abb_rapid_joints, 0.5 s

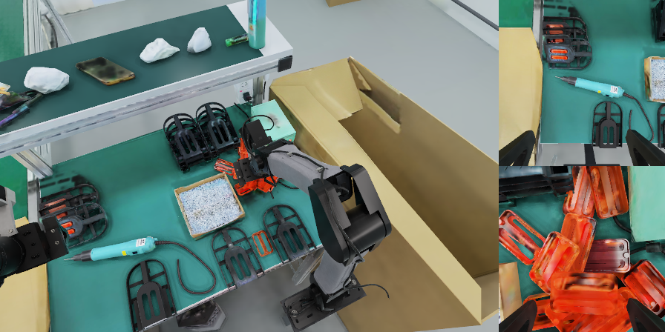R joints 3 98 62 -29 5 8, 391 -215 57, 42 -5 -91, -9 -100 1, 88. L joints 12 77 98 -83 7 10, 281 273 297, 46 -1 -89, 0 -100 1, 91. Camera -15 -20 818, 48 -21 -85, -41 -91 -1
T_ROB_R: MoveAbsJ [3.4,98.0,62.3,-29.4,5.1,7.6], vmax, fine, tool0;
T_ROB_R: g_MoveTo 88.1;
T_ROB_L: MoveAbsJ [11.7,77.4,98.3,-83.2,6.9,10.0], vmax, fine, tool0;
T_ROB_L: g_MoveTo 91.0;

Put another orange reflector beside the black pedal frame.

T_ROB_R: MoveAbsJ [2.3,100.5,60.6,-23.2,4.4,8.1], vmax, fine, tool0;
T_ROB_R: g_MoveTo 47.8;
T_ROB_L: g_MoveTo 91.8;
